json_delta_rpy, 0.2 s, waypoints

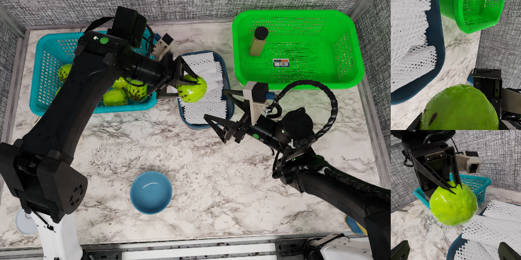R 368 -67 184, 58 81 -8, 76 -58 -30, 92. L 419 5 190, -11 -83 -55, 2 -56 83, 64. Camera 143 5 750, 28 -2 -96, -5 -100 0

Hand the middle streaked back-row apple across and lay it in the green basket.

{"right": {"grip": 1.00}, "left": {"position": {"x": 1.0, "y": 0.8, "z": -5.9}, "rotation": {"roll": 0.5, "pitch": 0.6, "yaw": 0.2}, "grip": 0.24}}
